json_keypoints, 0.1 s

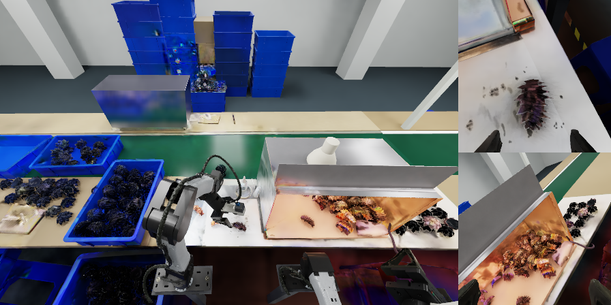R -55 -340 369, 71 -68 -17, -67 -59 -45, 93. L 204 44 62, -28 -58 -76, -92 40 3, 61. Camera -129 73 805, 71 -2 -71, -2 -100 1
{"right": {"points": [-140.0, -258.3, 390.3, -16.6, -306.9, 394.6, -92.9, -373.5, 344.1]}, "left": {"points": [238.4, 113.7, 153.1, 167.2, 60.1, 63.1, 241.5, 27.5, 60.3]}}

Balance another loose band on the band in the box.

{"right": {"points": [-140.1, -258.3, 390.3, -16.7, -306.9, 394.3, -93.2, -373.5, 344.0]}, "left": {"points": [231.1, 98.7, 137.0, 162.5, 44.5, 45.4, 237.0, 12.7, 44.2]}}
